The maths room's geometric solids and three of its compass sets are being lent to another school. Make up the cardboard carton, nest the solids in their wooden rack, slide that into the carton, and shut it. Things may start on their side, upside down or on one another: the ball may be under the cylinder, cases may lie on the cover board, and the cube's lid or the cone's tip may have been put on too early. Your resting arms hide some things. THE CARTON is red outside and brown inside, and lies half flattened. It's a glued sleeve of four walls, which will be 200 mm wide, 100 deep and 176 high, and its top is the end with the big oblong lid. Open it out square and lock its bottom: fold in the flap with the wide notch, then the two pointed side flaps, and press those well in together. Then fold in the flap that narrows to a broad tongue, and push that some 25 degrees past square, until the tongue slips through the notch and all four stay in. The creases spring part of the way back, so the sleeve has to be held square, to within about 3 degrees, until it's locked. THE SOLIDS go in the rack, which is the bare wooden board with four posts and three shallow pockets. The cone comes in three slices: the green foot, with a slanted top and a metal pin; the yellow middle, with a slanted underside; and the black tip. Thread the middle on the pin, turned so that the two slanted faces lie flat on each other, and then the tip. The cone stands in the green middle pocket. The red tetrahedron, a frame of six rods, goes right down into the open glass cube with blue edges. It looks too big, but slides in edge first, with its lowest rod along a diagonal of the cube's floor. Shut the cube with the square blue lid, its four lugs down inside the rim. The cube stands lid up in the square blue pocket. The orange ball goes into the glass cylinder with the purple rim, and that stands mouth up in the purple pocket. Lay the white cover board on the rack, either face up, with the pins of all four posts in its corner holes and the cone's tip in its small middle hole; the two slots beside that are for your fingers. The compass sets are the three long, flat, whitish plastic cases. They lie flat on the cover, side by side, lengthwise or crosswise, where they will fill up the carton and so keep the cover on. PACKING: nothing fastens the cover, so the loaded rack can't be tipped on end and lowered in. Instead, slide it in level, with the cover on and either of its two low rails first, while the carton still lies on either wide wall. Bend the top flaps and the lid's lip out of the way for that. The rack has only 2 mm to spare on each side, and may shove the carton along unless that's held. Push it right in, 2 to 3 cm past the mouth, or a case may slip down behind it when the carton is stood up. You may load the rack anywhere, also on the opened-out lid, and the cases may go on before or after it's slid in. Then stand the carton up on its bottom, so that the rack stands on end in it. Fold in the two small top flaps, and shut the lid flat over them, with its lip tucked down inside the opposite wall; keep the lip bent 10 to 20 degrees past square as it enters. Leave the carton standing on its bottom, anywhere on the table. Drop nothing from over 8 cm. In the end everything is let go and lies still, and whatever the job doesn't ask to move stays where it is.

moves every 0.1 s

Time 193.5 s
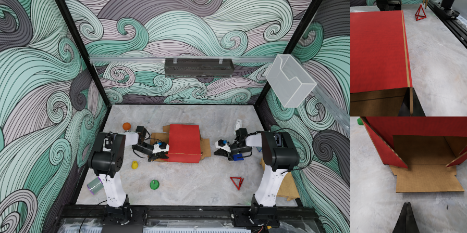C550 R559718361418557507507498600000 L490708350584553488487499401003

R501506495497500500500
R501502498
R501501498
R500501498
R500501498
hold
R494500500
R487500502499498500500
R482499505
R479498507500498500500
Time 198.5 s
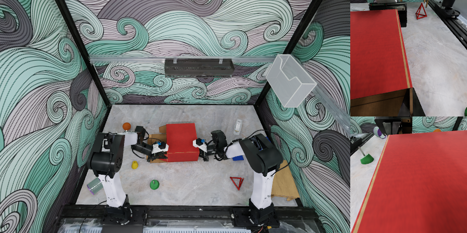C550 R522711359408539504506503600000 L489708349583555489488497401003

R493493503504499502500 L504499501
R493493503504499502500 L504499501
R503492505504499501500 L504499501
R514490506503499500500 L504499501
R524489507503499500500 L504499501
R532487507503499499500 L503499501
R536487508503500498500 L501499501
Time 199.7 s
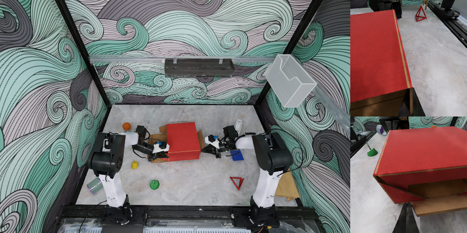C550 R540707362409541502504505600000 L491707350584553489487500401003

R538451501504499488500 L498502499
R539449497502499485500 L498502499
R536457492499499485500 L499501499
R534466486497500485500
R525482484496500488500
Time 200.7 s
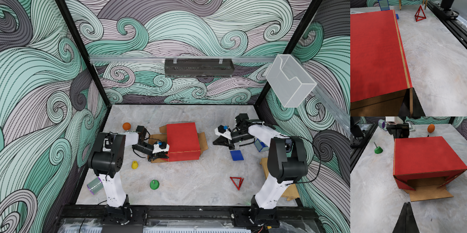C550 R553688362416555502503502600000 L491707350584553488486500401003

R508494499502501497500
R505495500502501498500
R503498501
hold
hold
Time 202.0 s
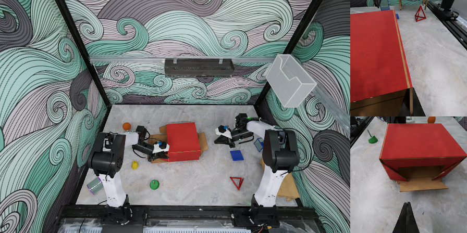C550 R557699369418557499499500600000 L491707350584553488486499401003

R497540512500492504500
R489531505500494504500
R483526500500496504500
R477519498500498504500
R470516495499499504500
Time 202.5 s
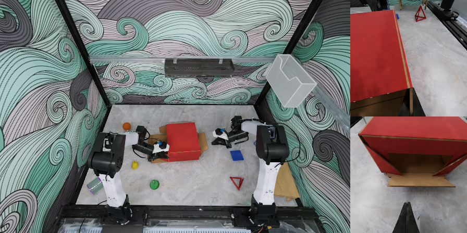C550 R555709373418557496493497600000 L491707350584553488486499401003

R468509493496500505500
R470501494496501507500
R471494496496501510500
R471490495496502512500
R467487494496501514500
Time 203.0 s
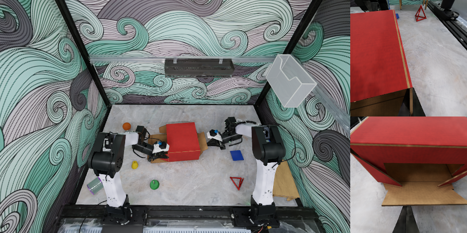C550 R548711373416555496494498600000 L490707350584553488487499401003

R462485492497499517500
R463483491498498517500
R468484492498499516500
R471484492499499514500
R471483491499498513500
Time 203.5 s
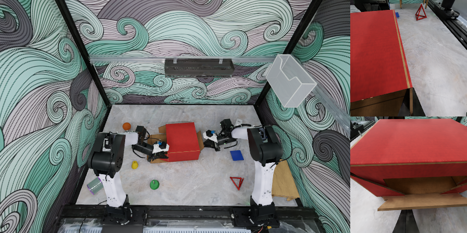C550 R539711371411546496497501600000 L490708350583554488487498401003

R470482490500497512500
R469482488500496511500
R470484487500496510500
R471485486500496509500
R471486485499496508500
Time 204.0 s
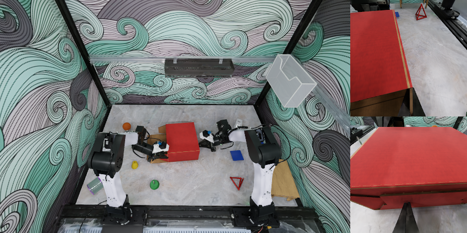C550 R534710371410543498498500600000 L490708350583554488487497401003

R471487483499495507500
R469487482499495507500
R466487480500494507500 L502499501
R463487477500493507500 L503499501
R461487475500491507500 L504499501503501499499
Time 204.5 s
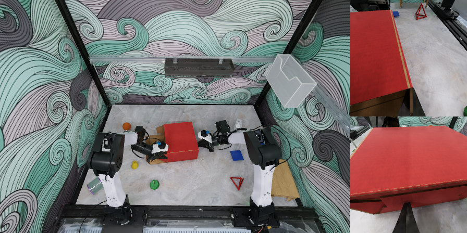C550 R531710372410543502502500600000 L489708349583554488488496401003

R463487475499490508500 L505499502503501499499
R467487474499490508500 L505499503504501499499
R471487474498490508500 L506498504504501499499
R472488473498489508500 L506498505504501499499
R472488472498489508500 L506498505505501499499
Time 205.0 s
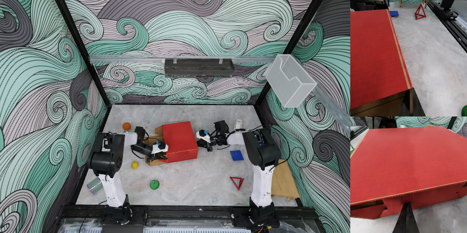C550 R529710372410543504504499600000 L489708348583554487488495401003

R472488472498489508500 L506498505505501499499
R472488472498489508500 L506498505505501499499
R472488472498488508500 L506498505505501499499
R473488472499488508500 L506498504505501499499
R470487471499488508500 L506498504504501499499
R467487469499488508500 L506498504504501499499
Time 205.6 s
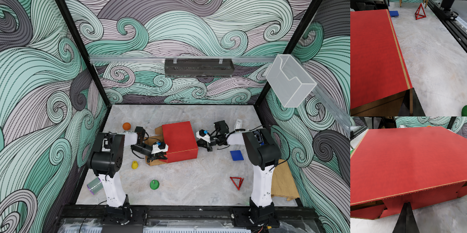C550 R529710373410543504504499600000 L489708348583554487488495401003

R464486468499488508500 L506498504504501499499
R461486466498488508500 L506498505505501499499
R460485465498488508500 L506498505505501498499
R461485465498488508500 L506498505505501498499
R467485468498488508500 L506498505505501498499
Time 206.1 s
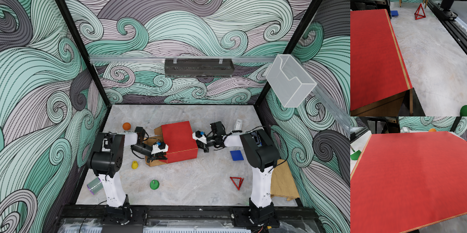C550 R522708370409542502501498600000 L489708348583554487488494401003

R476489474497490507500 L506498505505501498499
R484493479497492506500 L506498505505501498499
R485493479497493506500 L506498505505501499499
R485493479497493506500 L506498505505501499499
R485493479497492506500 L506498505505501499499
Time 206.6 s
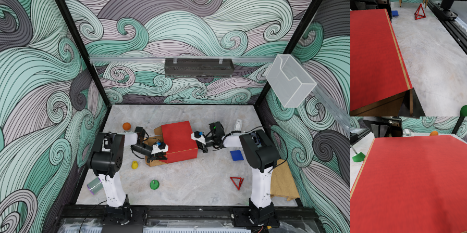C550 R521708369409542501500498600000 L489708348583554487488494401003

R485493479497492506500 L506498505505501499499
R484493478497492506500 L506498505505501499499
R493493484497491505500 L506498505505501499499
R503493489497489504500 L506498505505501499499
R511493494497488504500 L505498505505501499499
R517495499497489504500 L504498505505501499499
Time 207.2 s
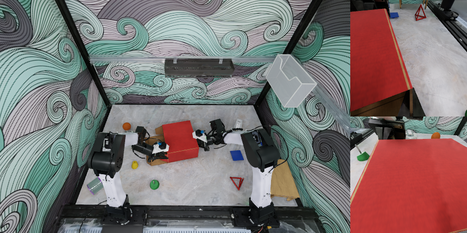C550 R523706370409542497496498600000 L490708349584553488487497401003

R521500500496490503500 L501499503
R522504500496490501500
R523504499495490500500
R523503498495491500500
R526493494495492497500
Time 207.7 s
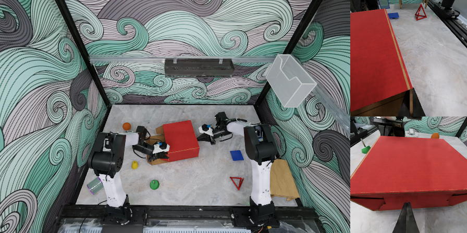C550 R534703377411544491487495599000 L491708350584554488487499401003

R530484492494494495500 L498499500
R530473490495496491500 L498499500
R531468490495497488500 L498499500
R527470487494497488500 L499499500
R524468488496498488500
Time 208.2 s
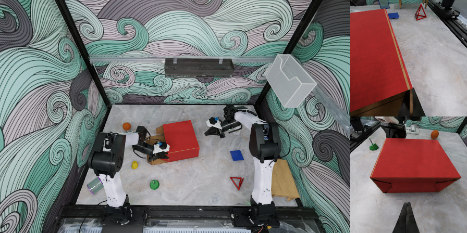C550 R545691380416552489484496599000 L491708350584554488487499401003

R515478487496498492500
R508489486495498495500
R503497488495499497500
R501500490496499498500
R500500493
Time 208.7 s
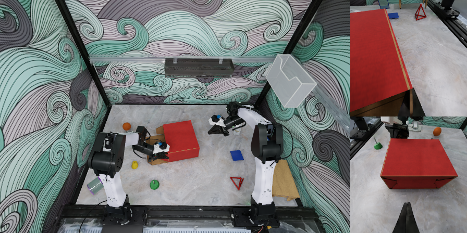C550 R548687378419556487483499599000 L491708349583554488486499401003

R500500494
R500499495
R499499496
R499499497
hold
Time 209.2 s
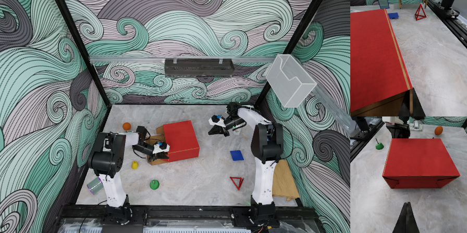C550 R548687377419557486483500599000 L491708349583554488486499401003

hold
hold
hold
hold
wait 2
R501500499498506497500 L511499495500501500499
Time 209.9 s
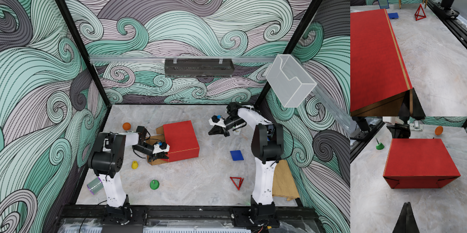C550 R548687376419557486483501599000 L491708349583554488486499401003

R502500497495512493500 L522500490500502500499
R503498496493520488500 L531500485500503500499
R503496501492525485500 L536501485501503499499
R502497503491529483500 L535502489502502499499
R502500505490532482500 L534502492502501499499
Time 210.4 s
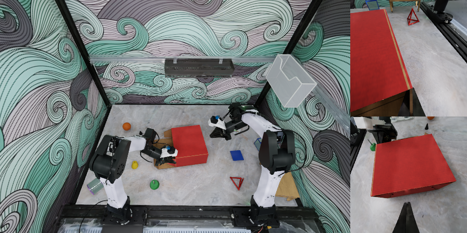C550 R550685371427568497507512599000 L502707341583553482480498402003

R504503505488535481500 L535501492502501500499
R505503505488536481500 L536501492
R506503506488537481500 L534501492502500500499
R507503505488537481500 L532501494502500499499
R508505504488537480500 L529502496
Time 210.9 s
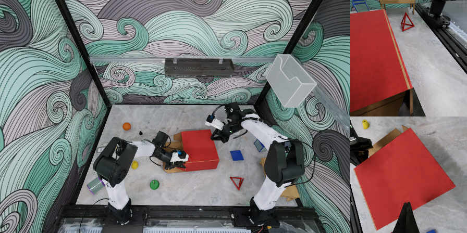C550 R550685367446584508547522585000 L515707335581554478475497403003

R509506502488537480500 L528503496502499499499
R510507500488537480500 L519503500
R511505500489538480500 L512503503
R511502501490538479500 L505504507502498499499
R510501501491537479500 L504504507
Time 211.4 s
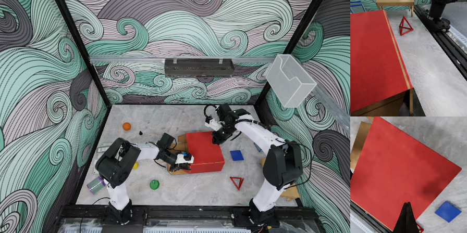C550 R552687363473596509581518556000 L520707333581554477475496403003

R510504501490536480500 L503504506503499499499
R510510499489534480500 L503504506503499499499
R510512499490530482500 L503504505
R509510499492527484500 L502504504
R507507502495519489500 L501503503
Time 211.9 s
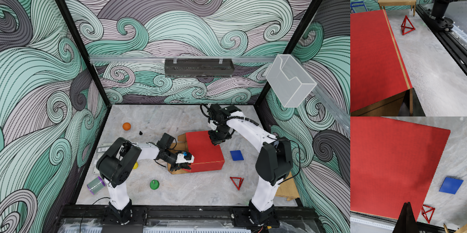C550 R555688361494600501597505524000 L521708334582554479476498403003

R504505505498512493500 L501502502
R502505507500507495500
R500505508501504496500
R499505510502502497500
R498505511502501498500
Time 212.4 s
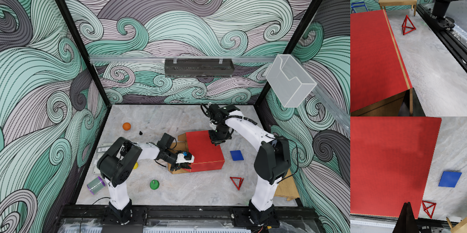C550 R556688360498600499599502516000 L521708334582553479476499403003

R498505509
R499503507
R499501504
R498500503
R498500502
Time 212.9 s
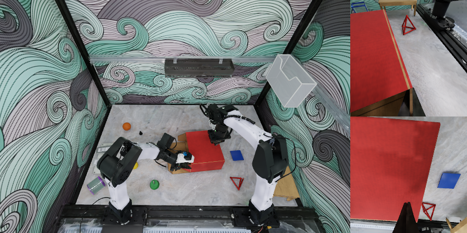C550 R556690362500600500599500516000 L521708334582553479476499403003

hold
hold
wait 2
R499504501
R498508503
R497513504
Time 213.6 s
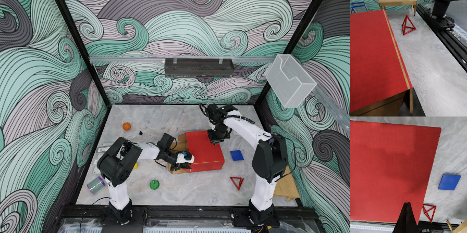C550 R555690363500600501599500516000 L521708334582553479476499403003

R497516503
R497517502 L499499499499500500529
R497518501 L499499499499500500529
R498515499 L500499499499500500519
R500511497
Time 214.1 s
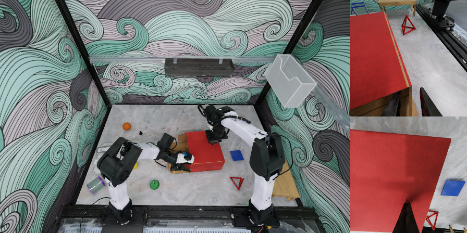C550 R554694365499600502599501516000 L521708334582553479476500403030

R501507496
R501506495
R502506495 L494500499499493500500
R502506494 L488500498500486500500
R502505495 L483499498501480500500
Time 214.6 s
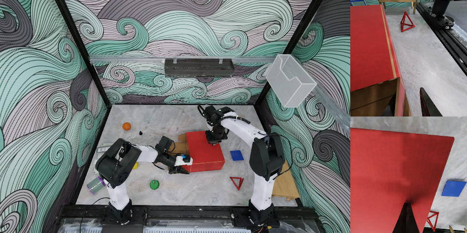C550 R554695365499600501599500516000 L518710331582554482481496402030

R501503497 L484493507504476499500
R501503497 L487492508504475498500
R501503497 L488495506503476499500
R501503497 L496496500503482499500
R501503497 L504494496504487498500
